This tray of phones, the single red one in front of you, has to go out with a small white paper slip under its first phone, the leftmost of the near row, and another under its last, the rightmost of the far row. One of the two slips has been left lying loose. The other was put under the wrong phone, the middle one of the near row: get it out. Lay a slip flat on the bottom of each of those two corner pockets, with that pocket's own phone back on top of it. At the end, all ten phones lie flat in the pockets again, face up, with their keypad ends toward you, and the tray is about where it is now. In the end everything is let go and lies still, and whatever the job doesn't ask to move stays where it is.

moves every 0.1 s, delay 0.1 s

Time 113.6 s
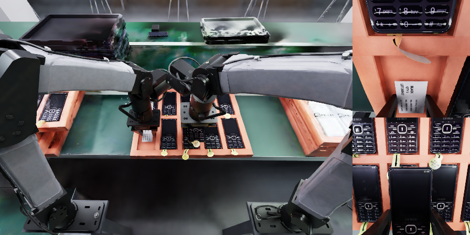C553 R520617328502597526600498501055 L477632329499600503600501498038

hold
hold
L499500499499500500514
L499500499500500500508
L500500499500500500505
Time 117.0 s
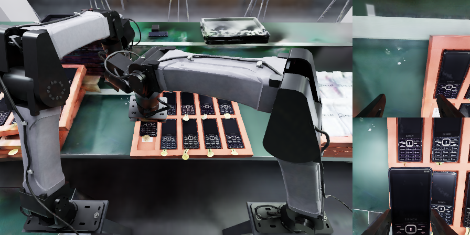C553 R481611330489594532599511503055 L455615369501600507600499499070

R493522496499503494490 L491502495495502501500
R496523496499503493490 L493501495496502501500
R496525496499503493490 L494502496496501501500
R495525496499502493490 L494502495496501501500
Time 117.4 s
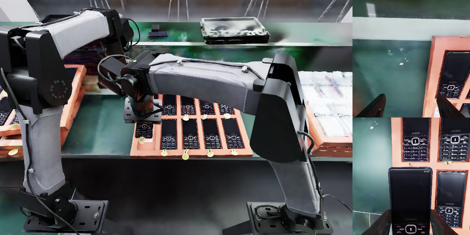C553 R477613330490594532599510503055 L454615370500600505600500498070

R497523495499502493490 L494503496497501501500
R499521496499502494490 L495502496
R500522496499502494490 L497501497
R501524495499502494490 L498501498
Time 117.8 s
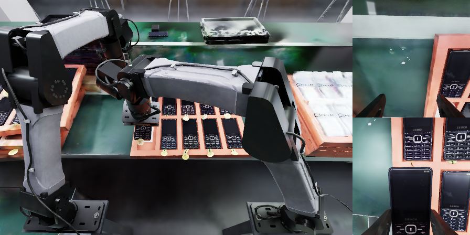C553 R476616330491595531600509502055 L453615369500600503600500498070

R501525496499502493490 L499501498
R501524495499502493490
R502523495499502494490
R501520496499502495490
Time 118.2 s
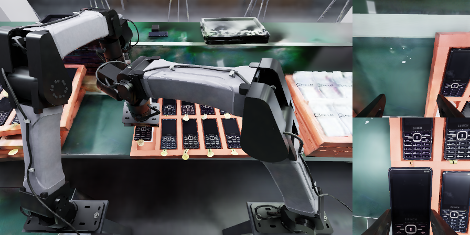C553 R476617330492595531600507502055 L453615369500600503600500497070

R501518496500502495490
R502518495499502494490
R501517495499502495490
R501512497499501497490
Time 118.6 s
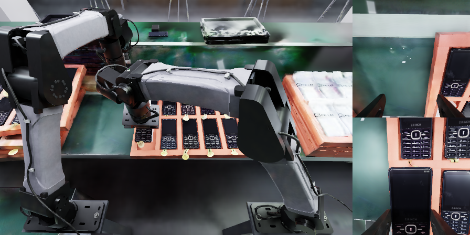C553 R476619330494595531600506502055 L453615369500600503600500497070

R501503499
R501497501
R501497501
R501497501
